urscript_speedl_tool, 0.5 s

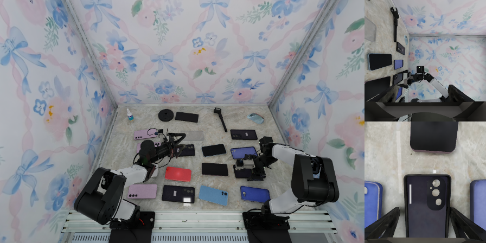R 354 869 349, -33 94 -1, 0 1 100, 91. L 5 674 421, 87 -1 49, -1 -100 0, 91. Camera 885, 0 78 63, 100 0 0

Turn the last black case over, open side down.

speedl(in_tool([0.000, 0.000, -0.001, -0.01, 0.00, 0.00]), a=5) # right
rq_move(1) # right
speedl(in_tool([0.000, 0.000, 0.000, 0.00, 0.00, 0.00]), a=5) # left
rq_move(0) # left
